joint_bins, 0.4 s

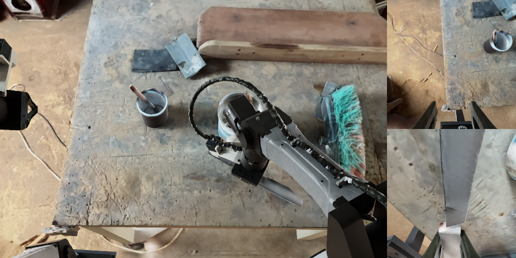R joints 30 96 67 -64 0 -34, 237 -142 78, -6 -3 -100, 90 -44 -4, 23. L joints 13 76 98 -85 7 12, 270 321 314, 46 -1 -89, -2 -100 1, 42. Camera 5 -17 864, 40 2 -92, 5 -100 0

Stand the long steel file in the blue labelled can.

117 83 145 135 120 170 0 128 128 128 128 128 128 118
